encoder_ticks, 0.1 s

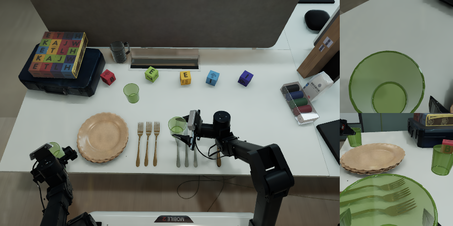R joints 19 114 57 41 -59 -16, 386 -6 112, 17 97 -15, 99 -17 0, 67. L joints 29 61 17 15 -8 -6, 259 485 76, 65 56 -52, 66 -75 0, 87. Camera -2 4 958, 47 2 -88, 3 -100 -1
2259,3341,2693,2516,1378,1862,67,2382,2747,2237,2219,1954,1980,87

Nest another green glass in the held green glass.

2259,3341,2693,2516,1378,1862,26,2395,2865,2249,2341,1968,1990,88
